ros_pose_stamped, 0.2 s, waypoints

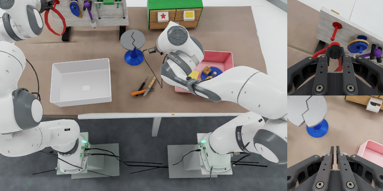R 413 -81 244, 46 13 -88, 31 -95 3, 8. L 613 467 325, 66 0 -75, 33 -90 29, 24. Camera -192 -12 1110, 38 1 -92, 0 -100 -1
right_pose: {position: {x: 0.4129, y: -0.0808, z: 0.2441}, orientation: {x: -0.956, y: -0.157, z: -0.247, w: 0.027}}
right_gripper: {position: 0.0082}
left_pose: {position: {x: 0.6132, y: 0.4675, z: 0.3251}, orientation: {x: 0.912, y: 0.209, z: 0.342, w: 0.080}}
left_gripper: {position: 0.0243}

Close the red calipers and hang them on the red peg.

right_pose: {position: {x: 0.4346, y: -0.1221, z: 0.2405}, orientation: {x: -0.956, y: -0.132, z: -0.260, w: 0.029}}
right_gripper: {position: 0.0246}
left_pose: {position: {x: 0.6441, y: 0.4766, z: 0.3119}, orientation: {x: 0.896, y: 0.172, z: 0.401, w: 0.079}}
left_gripper: {position: 0.0002}
